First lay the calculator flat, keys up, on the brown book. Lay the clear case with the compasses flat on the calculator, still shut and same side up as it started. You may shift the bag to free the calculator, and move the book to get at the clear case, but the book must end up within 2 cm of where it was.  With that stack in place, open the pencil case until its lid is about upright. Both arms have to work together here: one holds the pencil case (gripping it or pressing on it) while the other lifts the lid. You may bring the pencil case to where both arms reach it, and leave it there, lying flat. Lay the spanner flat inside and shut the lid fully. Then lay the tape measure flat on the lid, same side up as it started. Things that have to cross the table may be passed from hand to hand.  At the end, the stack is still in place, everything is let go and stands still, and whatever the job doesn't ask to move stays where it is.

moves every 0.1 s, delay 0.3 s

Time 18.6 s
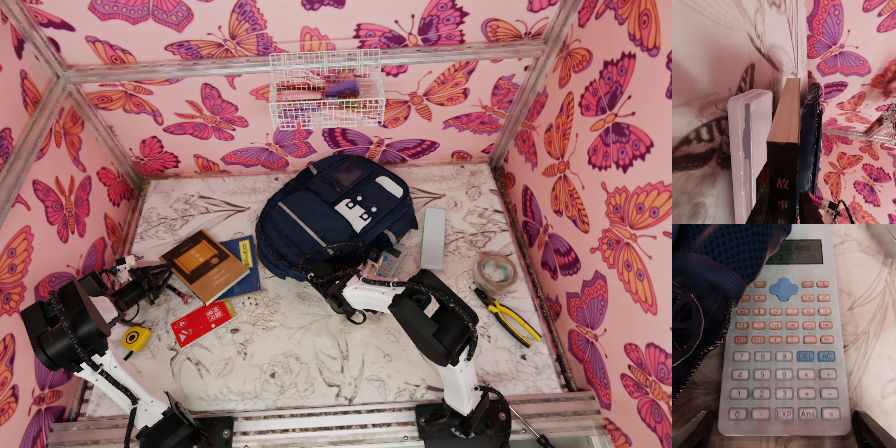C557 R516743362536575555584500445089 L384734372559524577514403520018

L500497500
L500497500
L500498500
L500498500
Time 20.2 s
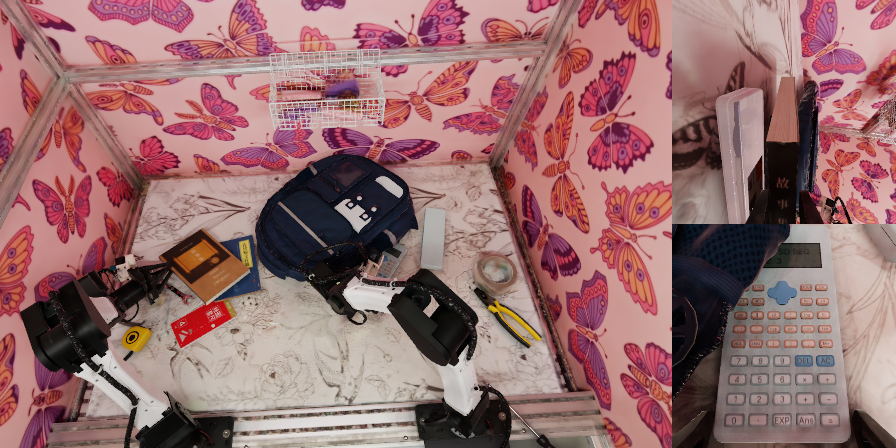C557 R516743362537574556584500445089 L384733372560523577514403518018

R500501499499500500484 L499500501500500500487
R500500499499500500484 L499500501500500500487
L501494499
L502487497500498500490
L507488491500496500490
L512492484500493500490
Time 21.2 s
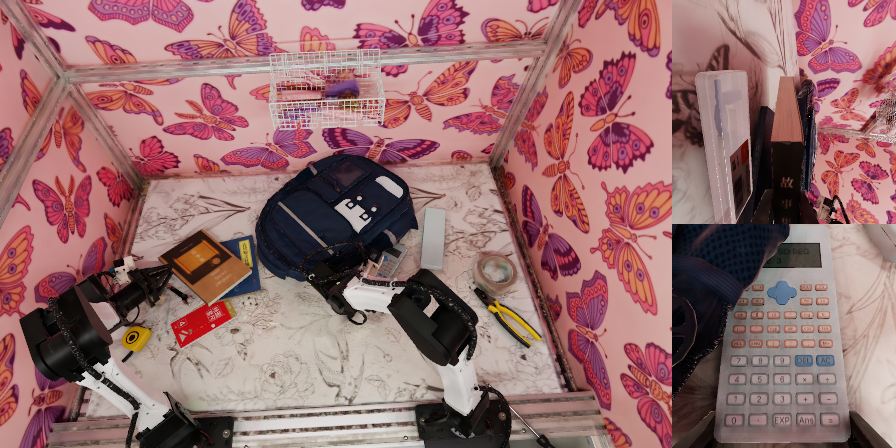C557 R516743362537574556584500445078 L388730368557523579514403518014

R504486473499522501490 L498504505503496502490
R508474478500518501490 L499504506502497502490
R511461485500510500490 L501513504494498504527
R508450493502504499490 L502521503487498507527
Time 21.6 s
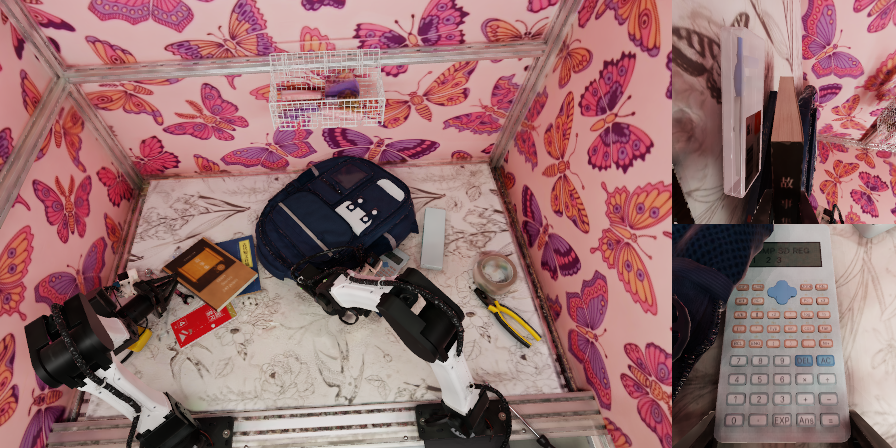C557 R514743358545575549574500433078 L390731364551523583512403520014

R504439500504499500490 L502525503482498510521
R500433505506497501490 L501524505481498514500
R501437505505494500490 L501521502484498512500
R503442503503493497490 L501521499488498508500
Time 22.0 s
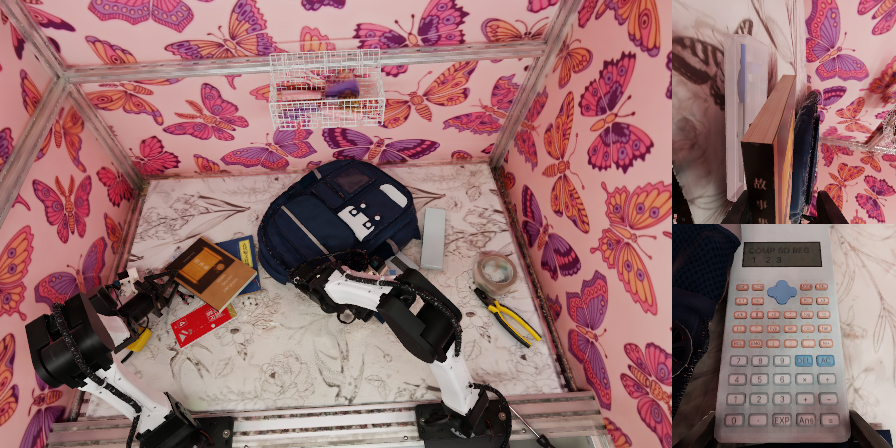C557 R516737354550577541567496425078 L390732364550528582515404523039

R496450501502486496490 L497518492491498505500
R488454499503480496490 L493512490494498503500
R480465496503475497490 L490506488496498503500
R473473495504472498490 L487502486498498503500
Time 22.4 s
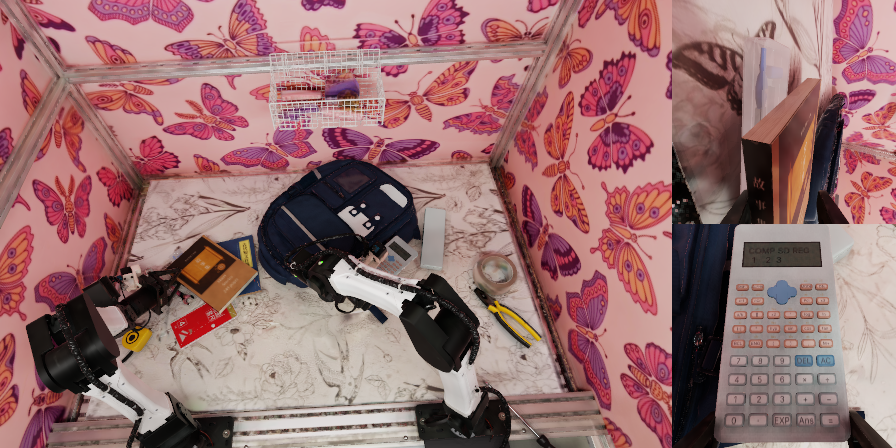C557 R515722355546577544569500428078 L391735365548541578523409534040

R470481496505471499490 L487500485498498503500
R469487497505471499490 L490502484497499501500
R466488498506471500490 L496504488497500500500
R463486500506471502490 L499506492497501500500
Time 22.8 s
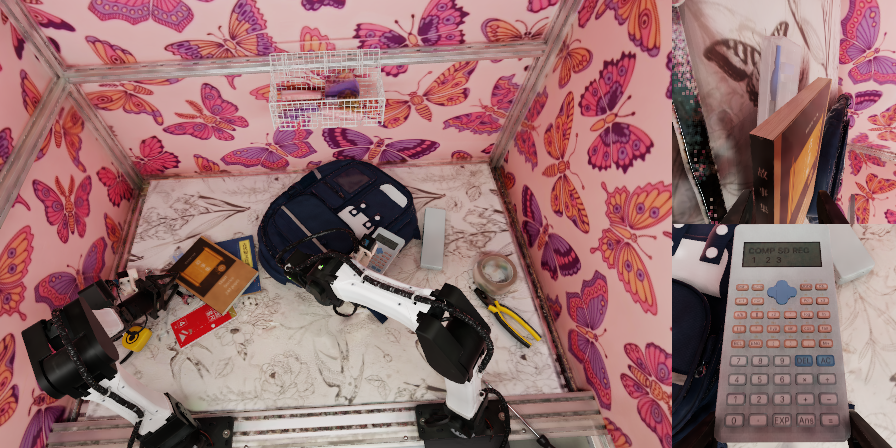C557 R509714353536577552584498445078 L388735362546543578524410536040

R461485499506471504490 L498501494491502505500
R459485499505471505490 L495495494486502510500
R457485497505470506490 L492492499480503515510
R455486496504470507490 L494497500475502517510
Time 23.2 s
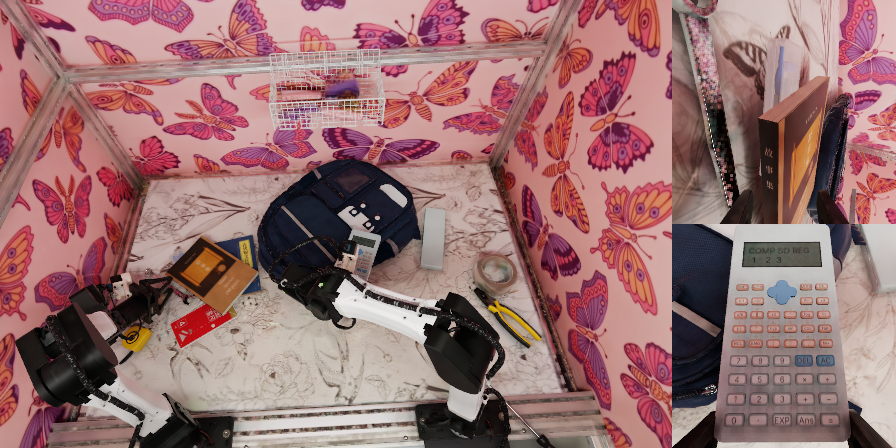C557 R502715350524576560595494470078 L387734359546544577525410537040

R454485495504469507490 L500510504470502517506
R453484495504469508490 L503519505467502517500
R452483494504469509490 L501521507467501518500
R451482493504469509490 L497525509466500518500
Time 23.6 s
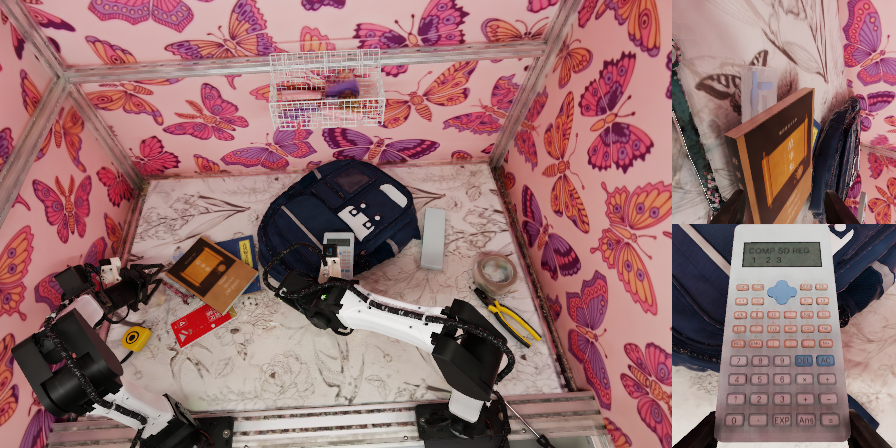C557 R493715348508577564600492497078 L383724363541556572538418543049

R449480493504469510490 L495529507465500519500
R449479493504468511490 L494530507464499519500
R448478492504468511490 L493528506465499520508
R449478491504468511490 L492528505465499520508
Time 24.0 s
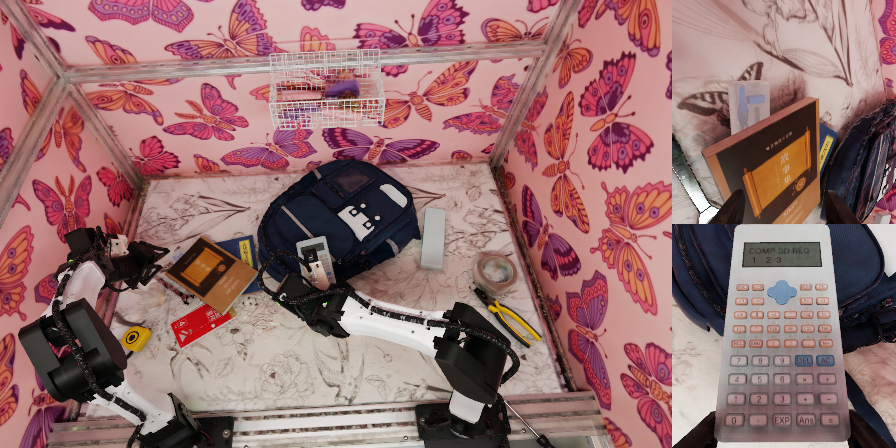C557 R485716345492578562597492524078 L385721372534575556553435555049

R457477494505476511490 L491528494471498516505
R458477494504477512490 L491529491472498515500
R459478494504479512490 L491529488473498514500
R459478495504480512490 L490525496475498514500
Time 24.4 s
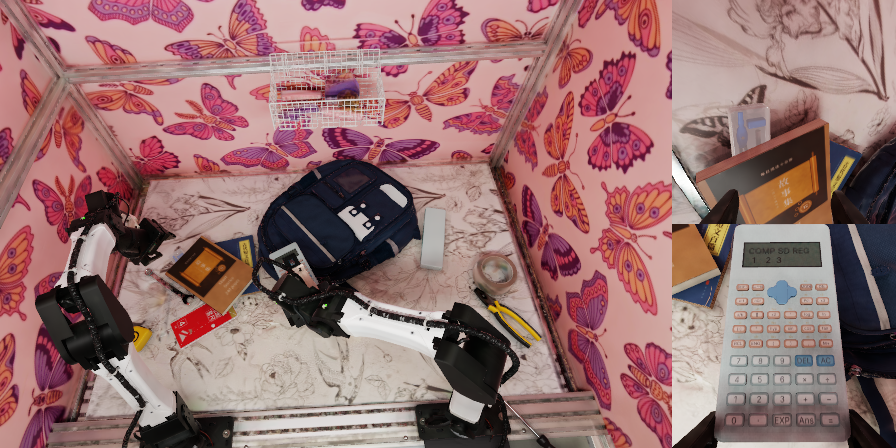C557 R476717343476580555587493548078 L384720382522590538564457564057

R462478497504483512490 L493525494478499512500
R463478498504485512490 L494525490479499511500
R464476499505486512490 L493525488480498510500
R463474500505487513490 L493524491481498511500
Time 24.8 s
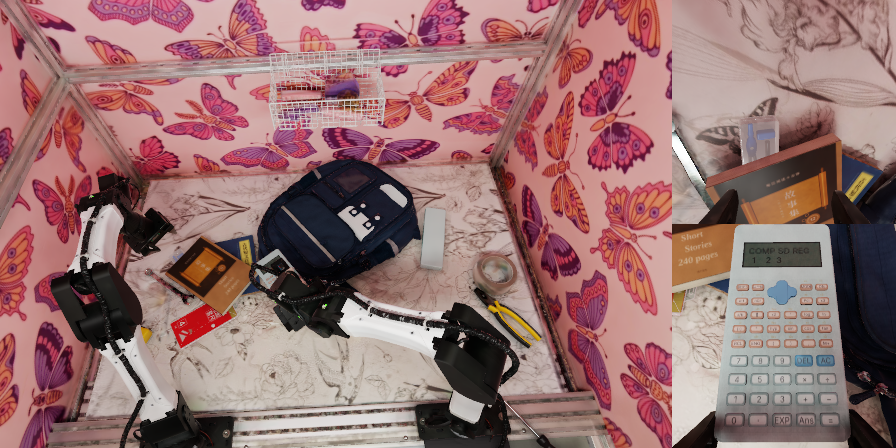C557 R471717340467581549578494562078 L383721385513596524568473569058

R463472501505487514490 L494524492481499511500
R463472501505487514490 L494524492481499511500
R465473501505488514490 L494524490482499509500
R469473502505491513490 L494524485484499508500
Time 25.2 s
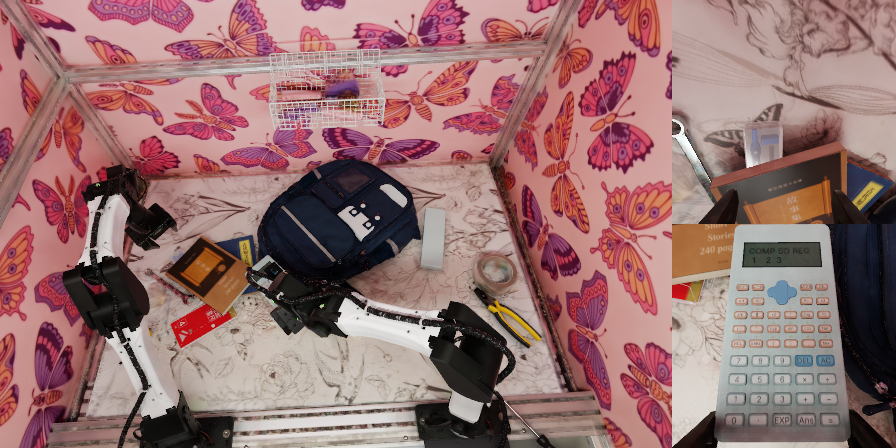C557 R469718339463582545572494570078 L382722387508598516569483570058

R472473503505493513490 L494523482485498506500
R473472504505495514490 L495522483487498506500
R474473504505496514490 L495522486488499506500
R474473505505496514490 L495522488489499506500
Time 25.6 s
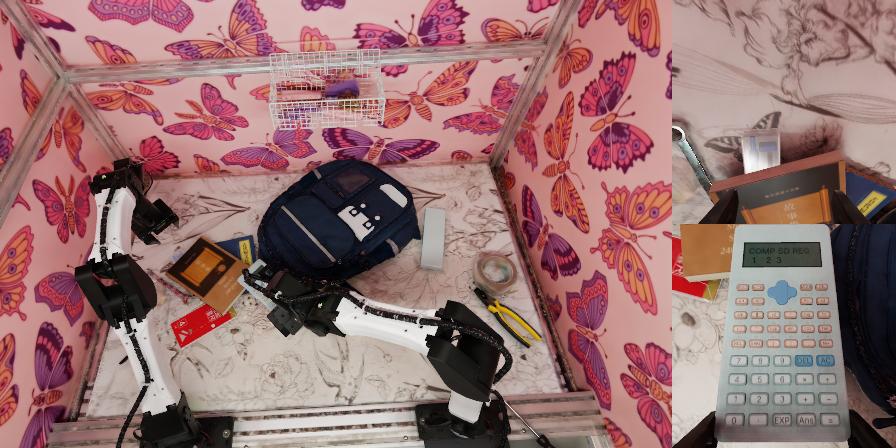C557 R466718338460582542567495574078 L382722389505599512570489570058

R477474505505497513490 L495520490491499505500
R481477504504498510490 L496513493494499504500
R487483503503499508490 L496505496497499503500
R491488501502499505490 L498502497
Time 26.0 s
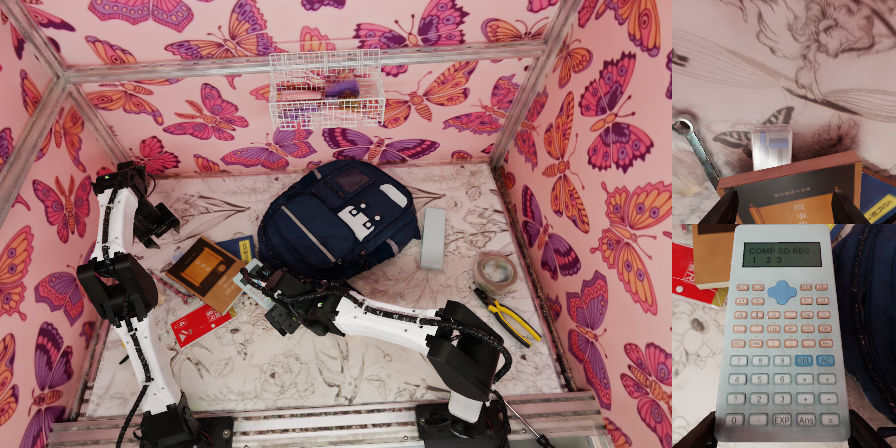C557 R464716338456580541565497576078 L382725387503600505570495571058

R496493500502499503490 L500502498
R499496500 L501502499
R500497500 L501502499
R502498500 L501502499
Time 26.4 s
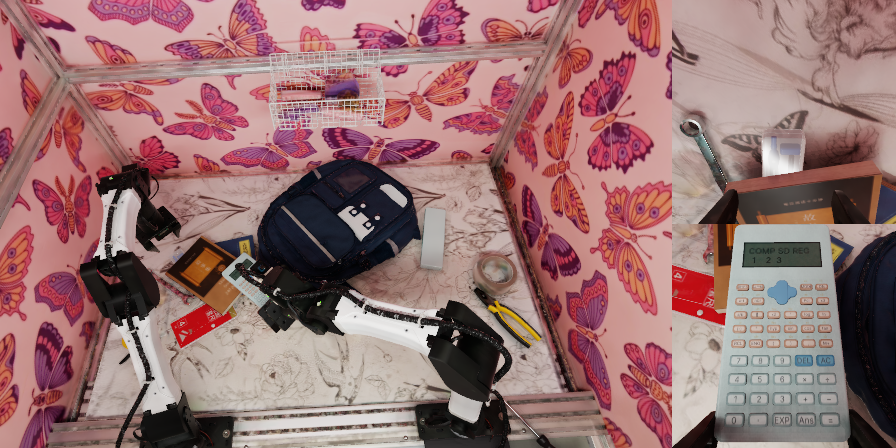C557 R460712339450576542564500577078 L381727386499600501569499572058

R502499500
R502499499
R502499500
R502500500
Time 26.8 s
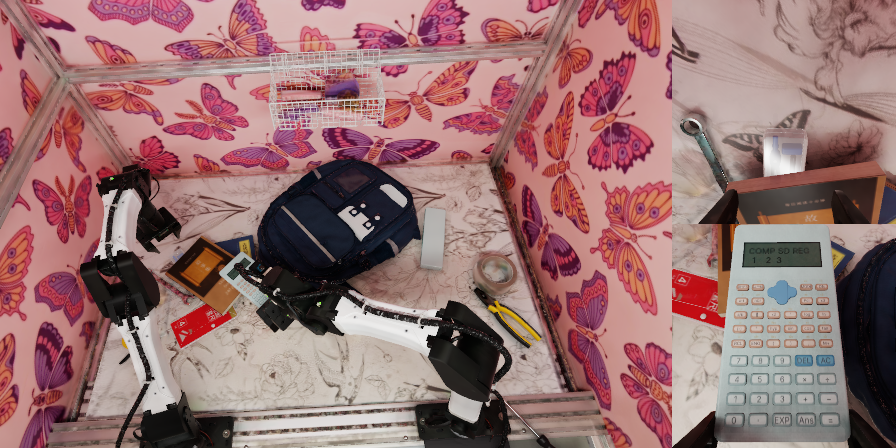C557 R459712339449575542563500577078 L381728385499600500569500572058

R502501500
R502502499
R502503500
R502502500
